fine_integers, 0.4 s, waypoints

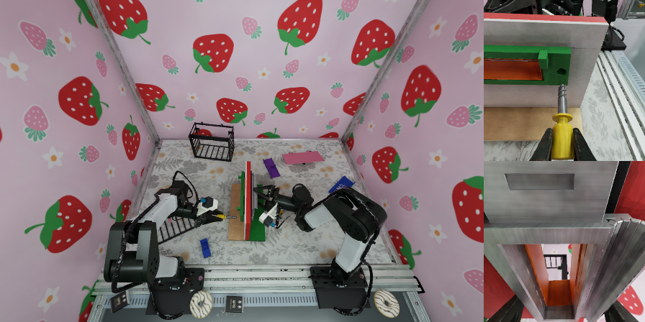R 280 1 158, 30 95 0, 0 0 100, 72. L 191 145 146, -5 -92 -39, -100 4 1, 18. Camera -117 65 878, 62 -1 -78, -1 -100 0
27978,139,15797,3163,20537,20592,7179,19139,14450,14584,14591,-15160,9589,1784

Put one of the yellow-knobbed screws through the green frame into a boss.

28007,39,15802,3295,20412,20639,3079,19130,13650,15184,14506,-14975,9850,408
